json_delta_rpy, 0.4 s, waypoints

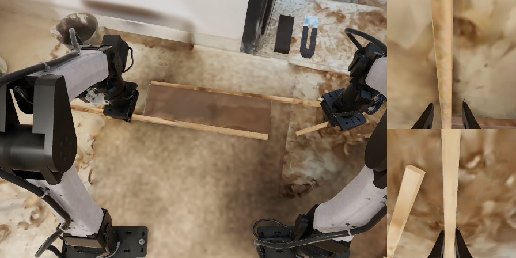R 300 -348 6, 0 -1 -100, -95 -30 0, 12. L 337 203 10, 0 -1 -100, 98 -18 0, 34. Camera -9 -11 704, 39 4 -92, 0 -100 -5

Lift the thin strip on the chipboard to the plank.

{"right": {"position": {"x": 2.4, "y": 11.0, "z": 32.5}, "rotation": {"roll": 1.2, "pitch": -4.1, "yaw": 3.3}, "grip": 0.00}, "left": {"position": {"x": 6.4, "y": -11.7, "z": 52.3}, "rotation": {"roll": -2.5, "pitch": -8.6, "yaw": -7.0}}}
